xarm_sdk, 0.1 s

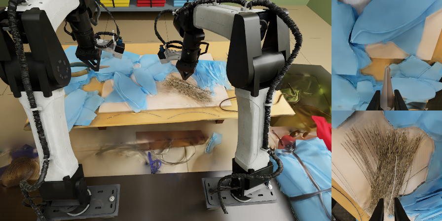R 409 -116 79, 3 1 -100, 91 -41 2, 14. L 422 216 126, -2 0 -100, -100 -4 2, 18. Camera -82 12 548, 57 -7 -82, -7 -100 3
right.set_servo_cartesian([408.8, -115.8, 78.6, 178.8, -1.1, 65.8])
right.set_gripper_position(127)
left.set_servo_cartesian([421.6, 215.7, 126.1, 179.0, 0.1, -87.5])
left.set_gripper_position(166)

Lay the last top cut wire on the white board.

right.set_servo_cartesian([412.3, -124.9, 70.3, 179.2, 0.5, 62.2])
right.set_gripper_position(135)
left.set_servo_cartesian([421.3, 215.8, 126.1, 179.0, 0.1, -87.5])
left.set_gripper_position(0)
